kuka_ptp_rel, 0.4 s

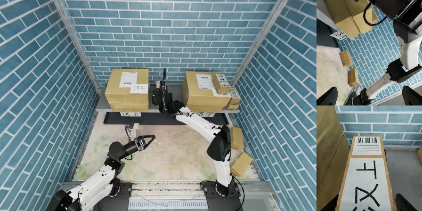R joints 46 119 116 -28 39 20, 477 36 292, 91 4 -41, 5 -100 0, 72. L joints -26 49 10 50 38 -73, 202 86 254, 41 -90 15, -42 -4 91, 87. Camera -103 70 881, 64 -2 -77, -1 -100 2

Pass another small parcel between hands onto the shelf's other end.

R: PTP_REL {A1 2.02, A2 -3.66, A3 -3.08, A4 -5.12, A5 3.02, A6 4.62}
R: GRIP(72.9)
L: GRIP(88.0)
